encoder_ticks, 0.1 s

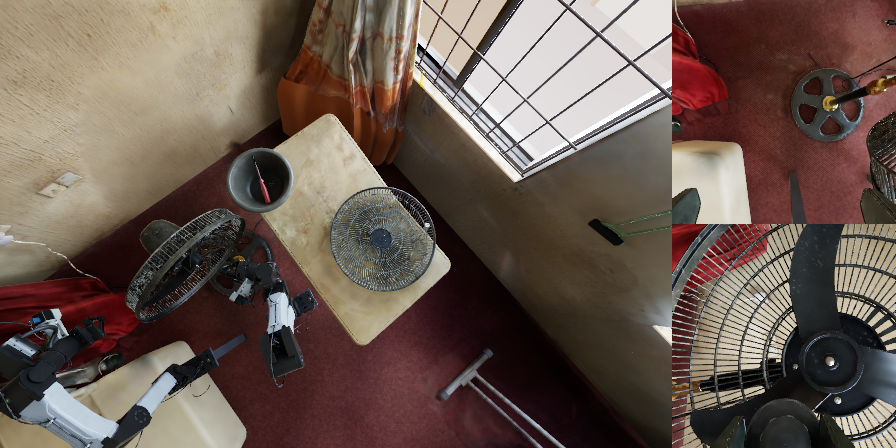R joints -11 60 5 50 -68 -79, 239 -115 183, 53 85 -3, 24 -12 96, 43. L joints 13 77 98 -84 5 11, 276 278 318, 47 2 -88, 2 -100 -1, 92. Camera 16 -441 1201, 17 -11 -98, -51 -86 1
1927,2726,2109,2618,1270,1152,43,2198,2927,3168,1095,2109,2174,92

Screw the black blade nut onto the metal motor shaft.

2014,2834,2222,2642,1187,934,39,2198,2927,3168,1095,2109,2174,92
